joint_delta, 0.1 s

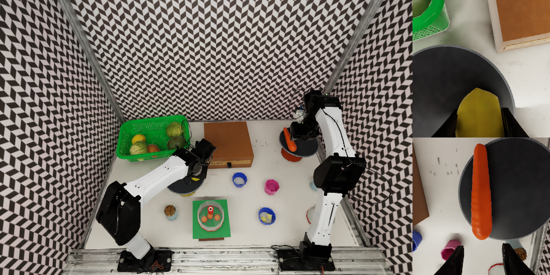R joints -6 123 131 -87 -2 -6, 444 -344 198, 18 1 -98, -1 -100 -1, 44. L joints -39 94 74 -51 -17 -27, 318 115 140, 42 3 -91, -14 -99 -10, 44. Camera -111 55 892, 63 1 -77, 0 -100 -2

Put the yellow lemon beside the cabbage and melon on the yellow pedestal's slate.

R500500500500500500499 L500500500501500500459
